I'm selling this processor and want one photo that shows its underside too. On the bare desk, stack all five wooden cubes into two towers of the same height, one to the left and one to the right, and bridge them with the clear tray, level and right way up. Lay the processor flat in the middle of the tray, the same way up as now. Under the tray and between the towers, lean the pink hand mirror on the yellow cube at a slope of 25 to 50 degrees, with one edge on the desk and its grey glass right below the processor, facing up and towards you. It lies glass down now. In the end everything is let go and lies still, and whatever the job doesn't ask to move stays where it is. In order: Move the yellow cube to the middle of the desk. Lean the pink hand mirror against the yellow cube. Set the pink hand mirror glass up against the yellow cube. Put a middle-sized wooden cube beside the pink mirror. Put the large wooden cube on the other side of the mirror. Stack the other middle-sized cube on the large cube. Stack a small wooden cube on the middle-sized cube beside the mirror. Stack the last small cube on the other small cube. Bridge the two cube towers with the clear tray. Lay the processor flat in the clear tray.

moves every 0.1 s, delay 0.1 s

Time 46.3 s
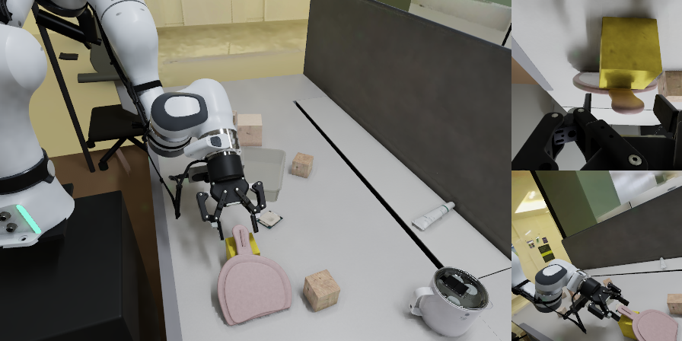C537 R501634367525563426594501533070e404525456

hold
hold
hold
hold
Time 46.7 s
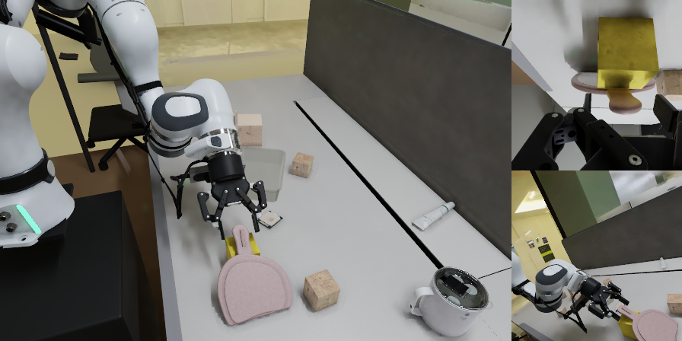C537 R501634367525563426595500532070e404525456

R499500500500500501460
R500500500500500501460
R500500500500500501460
R500500500500500501460
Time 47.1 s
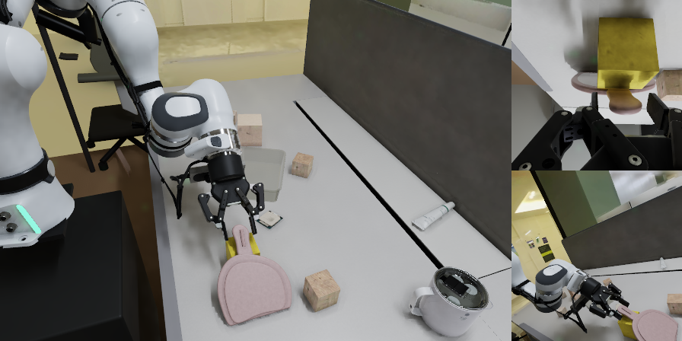C537 R501634367525563426595500532052e404525456

R499500500500500501460
R499500499500500501463
R499500499500500501466
R499500499500500500466
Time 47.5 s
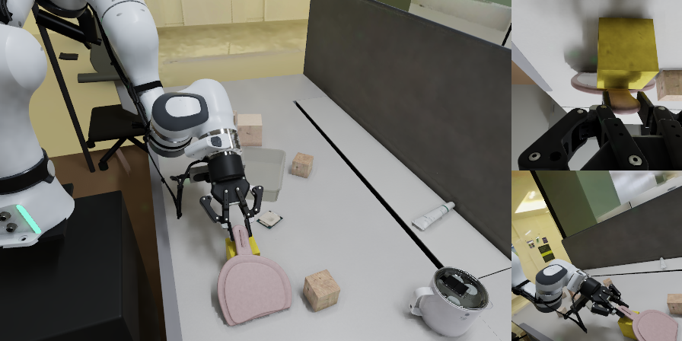C537 R501634367525563426595500532035e404525456

R499500500500500500466
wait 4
R500485497
R501471495
R501448495502499504490
R498430498504497507490
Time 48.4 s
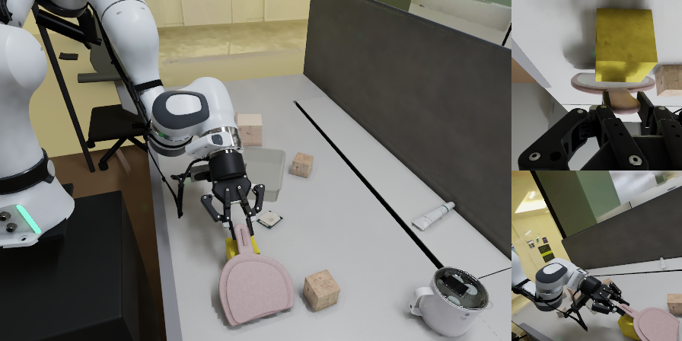C537 R503630366526562426595500533035e403523456

R492427503509494514490
R487432507513492520490
R483449508516490525490
R484464509518489527490
